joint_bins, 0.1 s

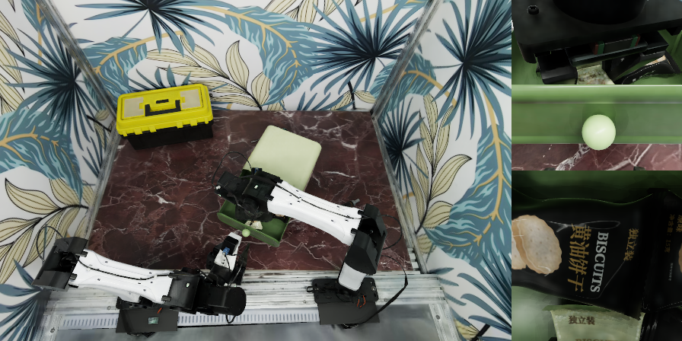R joints 61 100 92 -75 13 65, 205 -22 173, 24 1 -97, -9 -100 -3, 36. L joints -101 69 40 -23 -66 -48, 103 24 188, 84 -43 -35, -45 -89 0, 44. Camera -111 -10 962, 50 -2 -86, -3 -100 1

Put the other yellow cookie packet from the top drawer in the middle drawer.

128 128 128 128 128 128 96 128 128 128 128 128 128 127
